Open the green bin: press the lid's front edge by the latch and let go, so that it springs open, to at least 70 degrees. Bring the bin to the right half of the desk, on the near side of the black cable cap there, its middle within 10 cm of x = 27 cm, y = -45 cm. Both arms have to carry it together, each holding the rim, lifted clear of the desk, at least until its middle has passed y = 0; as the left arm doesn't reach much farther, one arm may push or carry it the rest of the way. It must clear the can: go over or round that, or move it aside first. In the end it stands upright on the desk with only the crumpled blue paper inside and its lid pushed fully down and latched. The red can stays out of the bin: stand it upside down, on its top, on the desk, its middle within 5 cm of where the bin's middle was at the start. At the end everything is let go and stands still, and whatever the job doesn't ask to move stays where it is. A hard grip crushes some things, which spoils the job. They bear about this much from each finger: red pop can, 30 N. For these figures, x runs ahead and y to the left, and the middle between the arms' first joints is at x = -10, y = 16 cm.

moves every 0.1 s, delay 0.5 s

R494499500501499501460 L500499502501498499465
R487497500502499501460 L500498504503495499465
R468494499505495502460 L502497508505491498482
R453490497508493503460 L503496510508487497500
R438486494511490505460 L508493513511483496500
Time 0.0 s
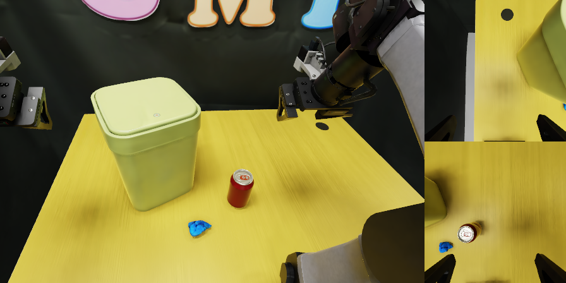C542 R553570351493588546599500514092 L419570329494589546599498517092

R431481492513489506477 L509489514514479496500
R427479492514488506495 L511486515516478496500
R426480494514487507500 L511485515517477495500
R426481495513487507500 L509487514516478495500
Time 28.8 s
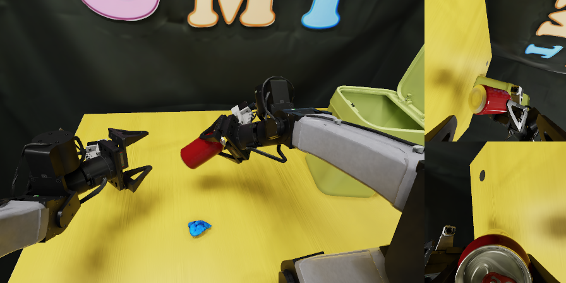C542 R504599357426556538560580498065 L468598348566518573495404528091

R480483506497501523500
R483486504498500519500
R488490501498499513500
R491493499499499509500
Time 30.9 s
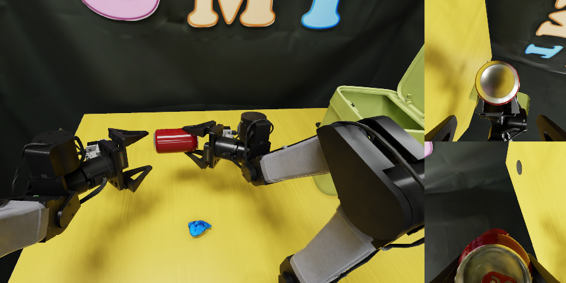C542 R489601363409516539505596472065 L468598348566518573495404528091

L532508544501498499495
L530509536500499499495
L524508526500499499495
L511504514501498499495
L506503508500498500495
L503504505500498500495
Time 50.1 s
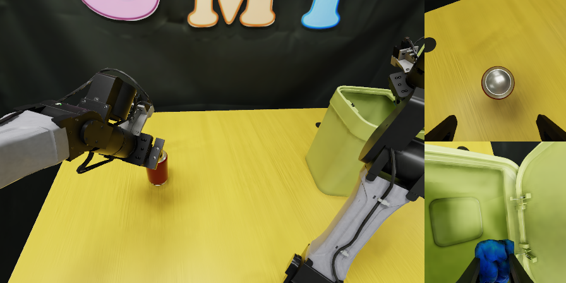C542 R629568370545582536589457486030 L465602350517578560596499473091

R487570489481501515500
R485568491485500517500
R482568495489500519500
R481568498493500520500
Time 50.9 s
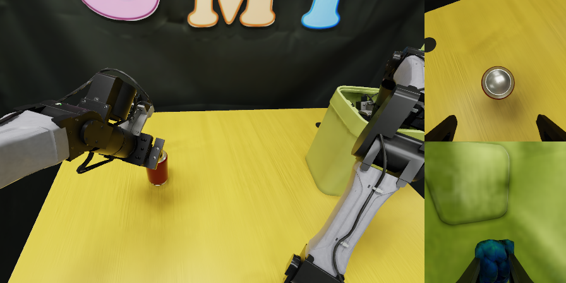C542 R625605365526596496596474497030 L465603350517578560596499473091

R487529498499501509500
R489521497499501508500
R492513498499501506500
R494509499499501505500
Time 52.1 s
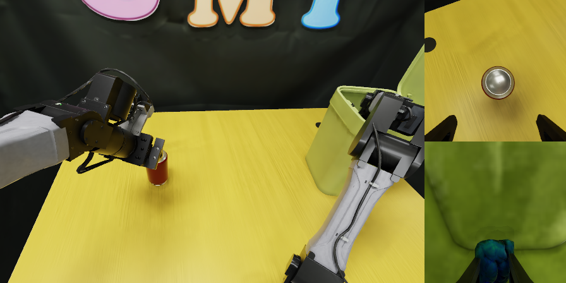C542 R617633365502599487600498497030 L465603350517578560596499473091

R498501497
R498501497
R499500497
R499500497
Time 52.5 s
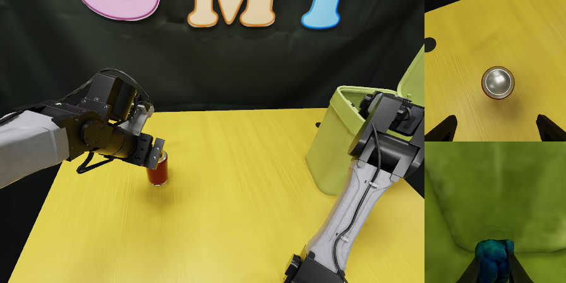C542 R616634365500599487600500497029 L465603350517578560596499473091

R499500498
R499500498
hold
hold
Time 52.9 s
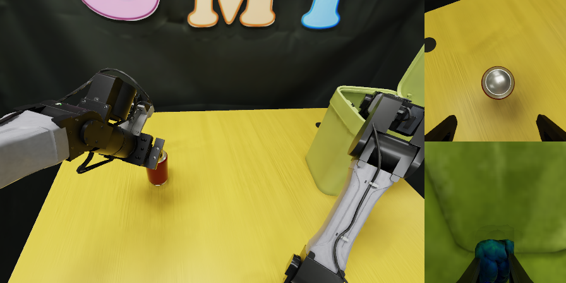C542 R616634365499599487600500497029 L465603350517578560596499473091

R500499499500500500517
R500499499500500500517
R500499500500500500510
hold
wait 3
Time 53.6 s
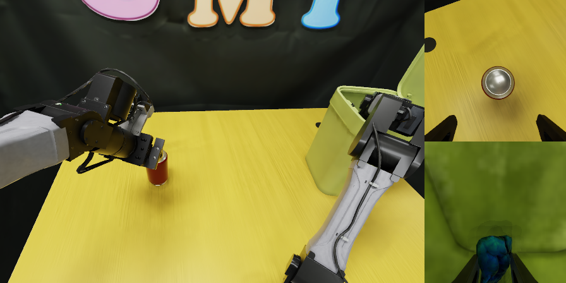C542 R615635364499599486600501497040 L465603350517578560596499473091

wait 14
R503493498500500498495
R506486496499500497495
R512469494499499492494
R518453494500499487494
R521435494502498481494
R523420495504498476494
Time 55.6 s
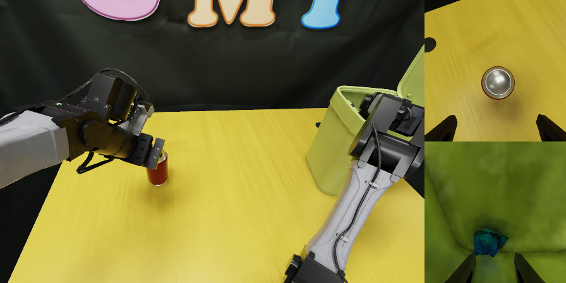C542 R615635364499599486600501497044 L465603350517578560596499473091

R522408500509498474494
R520405505513498473494
R516409509518498476494
R512412513521497479494
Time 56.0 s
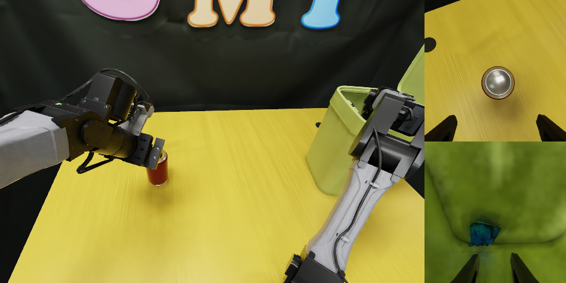C542 R618629364503599486600496497036 L465603350517578560596499473091

R509411517527496481494
R508408519531495481494
R503407513535493485494
R501403514540491486494
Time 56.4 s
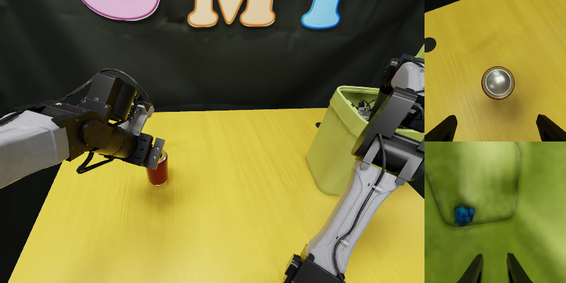C542 R625605365525597497597475495027 L465603350517578560596499473091

R496406499543490492494
R490411487543489497494
R488423474542487502495
R489430470541485505495
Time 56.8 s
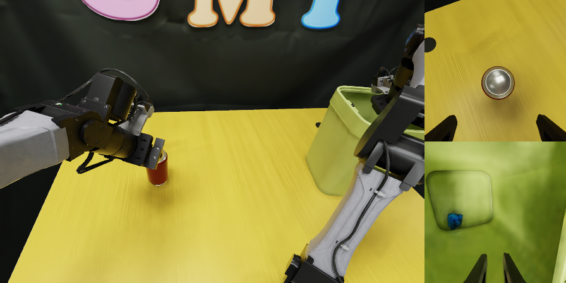C542 R627585368537592514593463492020 L465603350517578560596499473091

R500439470541485506495
R508443472541484506495
R524448480540484506500
R536449486540485504500
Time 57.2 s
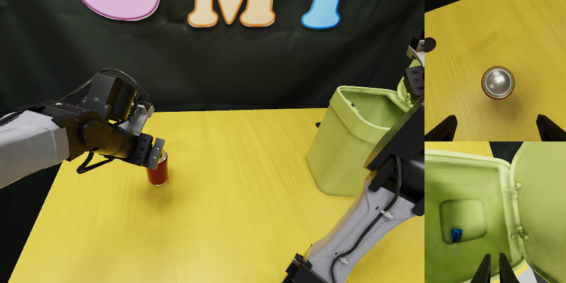C542 R626558362540577549592464482010 L465603350517578560596499473091

R551452501539485503500
R561459509538487503507
R556465529534487503500
R546468543530488503500
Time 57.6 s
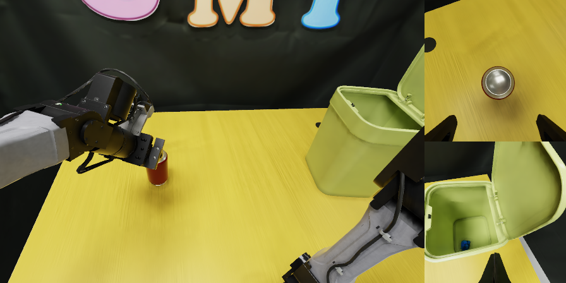C542 R631544345531559575595483474000 L465603350517578560596499473091

R525471552524489501500
R507474557519490499500
R494482549512492499500
R491492539507495500500
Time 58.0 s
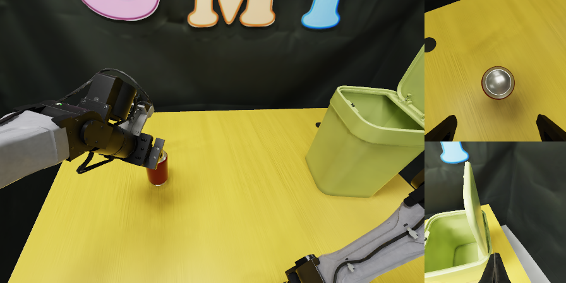C542 R650536341523533592597501476000 L465603350517578560596499473091

R484498523499499500500
R478504513493502501500
R471500506490505500500
R464494502489505497500
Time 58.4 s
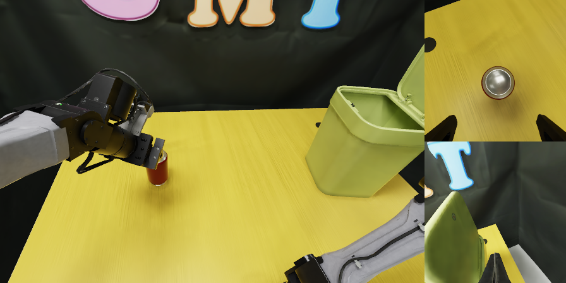C542 R660534353515516598598513483000 L465603350517578560596499473091

R459486500489505494500
R458484499489505493500
R461489499489506493500
R463492499489506493500
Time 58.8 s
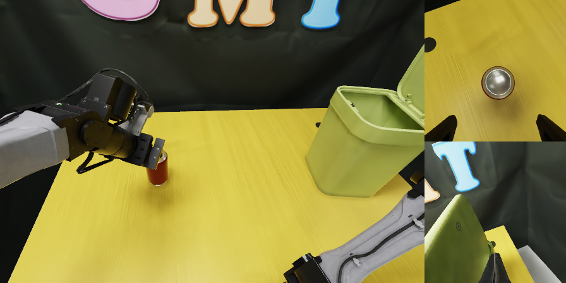C542 R656536362509516598597519487000 L465603350517578560596499473091

R465497500488508494500
R467503500486509495500
R466514506484512496500
R464521510482516496500
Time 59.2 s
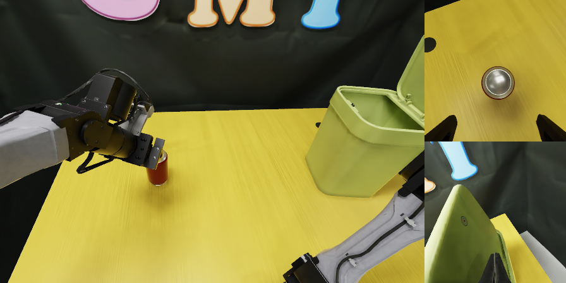C542 R646539363513531594596522480000 L465603350517578560596499473091

R460529517483519496500
R461529521486522494500
R466533523490522493500
R473531526494523490500
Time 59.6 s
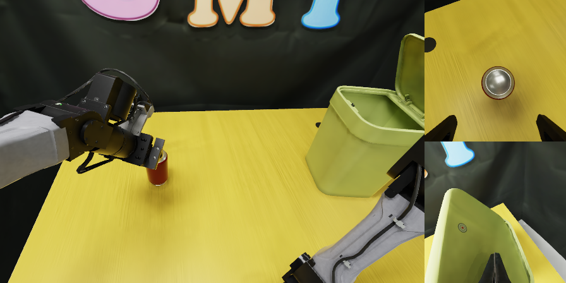C542 R635540364519544588594517471000 L465603350517578560596499473091

R484533521499518491500
R491532516503513492500
R500523507506509494500
R502515503507506495500
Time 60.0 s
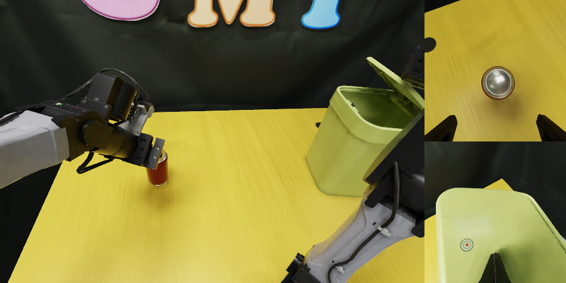C542 R616554371525564572591510460000 L465603350517578560596499473091

R501514501503504497500
R500516499499503499500
R500510498496503501500
R499503496494503502500
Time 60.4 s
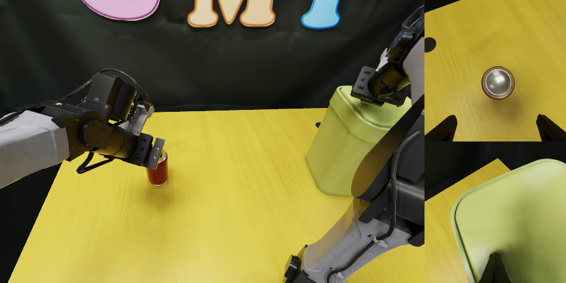C542 R606570377533571562587502451000 L465603350517578560596499473091

R498486495494503502500
R498470494495503501500
R496462492499503499500
R494461491503502497500
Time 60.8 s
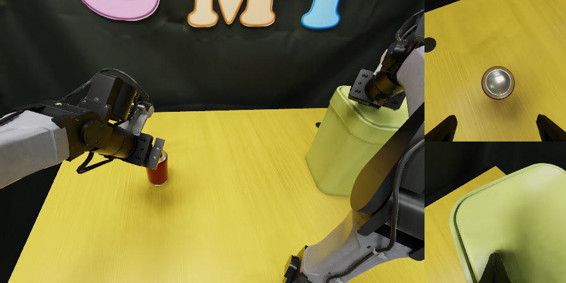C542 R606570377536566565586502450000 L465603350517578560596499473091

R494472493504502497500
R496478497504502497500
R498481500505502496500
R500481503506502496500
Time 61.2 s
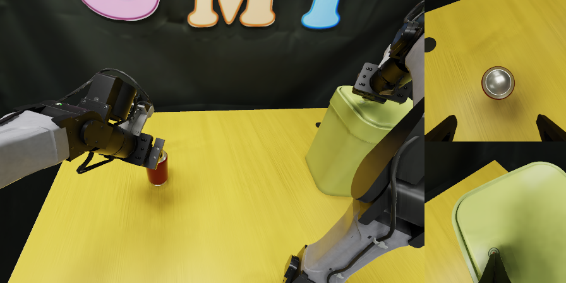C542 R606566375535571561586502449000 L465603350517578560596499473091

R501484504506502496500
R501484505507502496500
R502483505507502495500
R502483506507502495500
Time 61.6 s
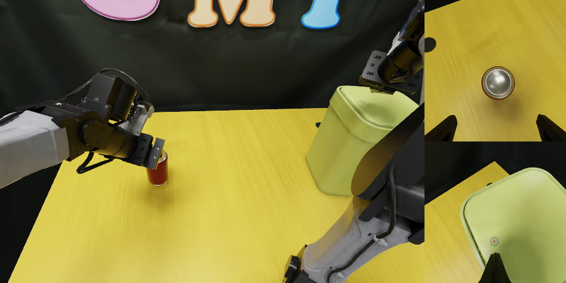C542 R604560372535572560586501449000 L465603350517578560596499473091

R502484505507502496500
R503484505507502496500
R503486503506501497500
R501489502504501497500
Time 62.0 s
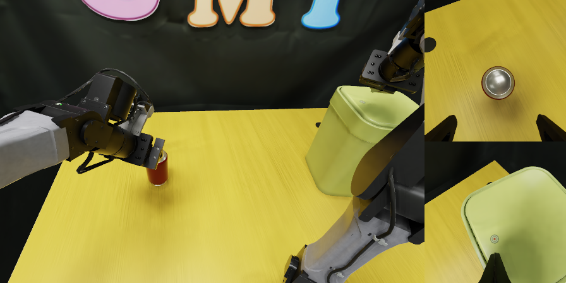C542 R604560372534573560586501449000 L465603350517578560596499473091

R500494501
hold
hold
hold
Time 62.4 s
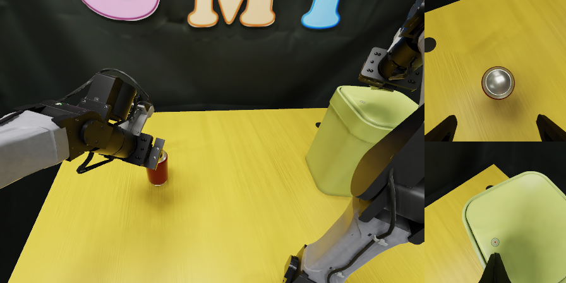C542 R604558373537570561585501448000 L465603350517578560596499473091

hold
R497500495499500501540
R495499490497500502540
R489491481497500502540
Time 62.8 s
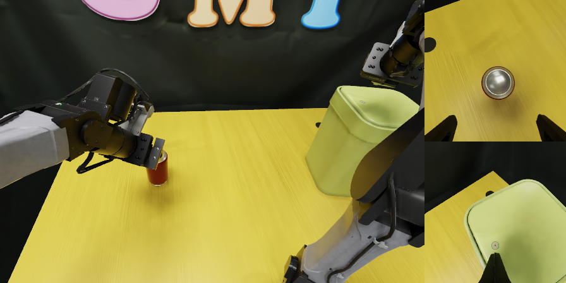C542 R604555373539567563585501447000 L465603350517578560596499473091

R485484473497500502540
R483481471497500502540
R483481472497499502524
R487489480497499502509
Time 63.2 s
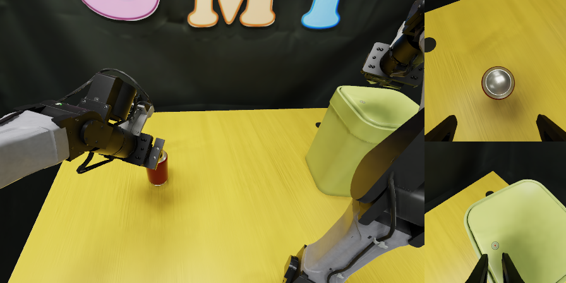C542 R604555373539567563585501447028 L465603350517578560596499473091

R491497486496499502500
R493505491496499502500
R494507494496500502500
R495508495496500502500
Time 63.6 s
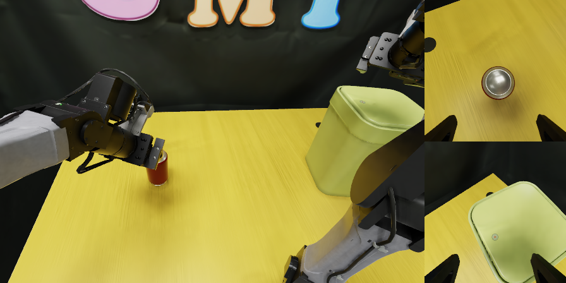C542 R601548368540565564585501447086 L465603350517578560596499473091

R496508495496500502500
R497508494496500502500
R497509494496500502500
R498507495496500502500
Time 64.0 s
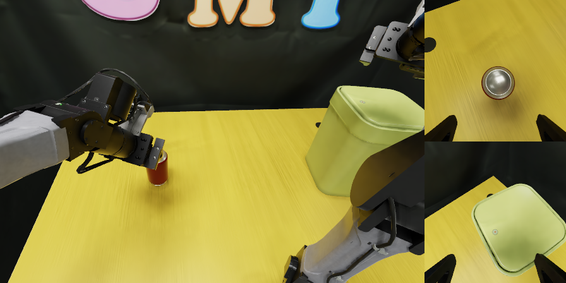C542 R599543365540564565585501447091 L465603350517578560596499473091

R499506497497500502500
R499505498
R500502500
R501501501
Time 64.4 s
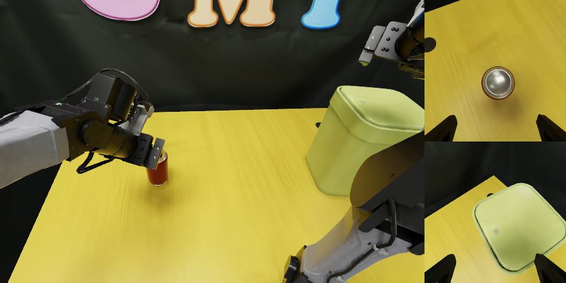C542 R599544365540565565585501447091 L465603350517578560596499473091

R501500502
R501500502
R501500502
R501500502
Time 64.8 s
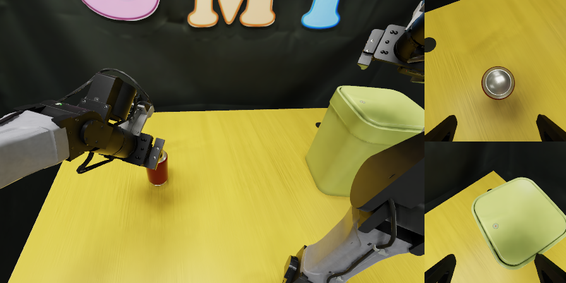C542 R598545363539567563585501447091 L465603350517578560596499473091

R501500502
R501500502
R501500502
R501500502
R501500502
R500500502
R500501502
R500501502
R501501502
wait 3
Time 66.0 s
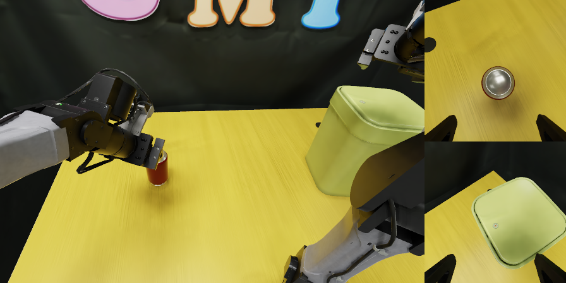C542 R598545363539567563585501447091 L465603350517578560596499473091

hold
hold
hold
hold
hold
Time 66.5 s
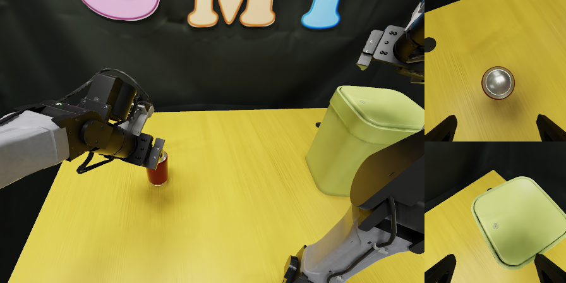C542 R598545364538568563585501447091 L465603350517578560596499473091

hold
hold
hold
hold
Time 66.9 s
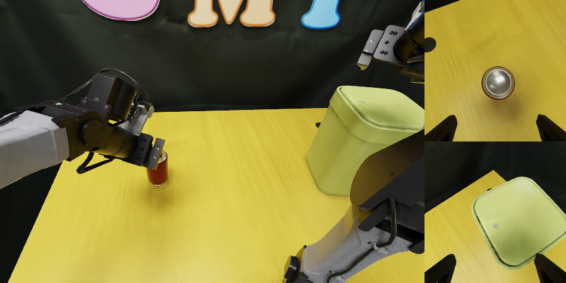C542 R598545364538568563585501447091 L465603350517578560596499473091

hold
hold
hold
hold
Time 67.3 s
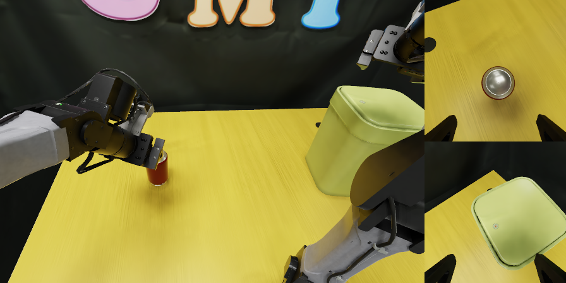C542 R598545364538568563585501447091 L465603350517578560596499473091

done
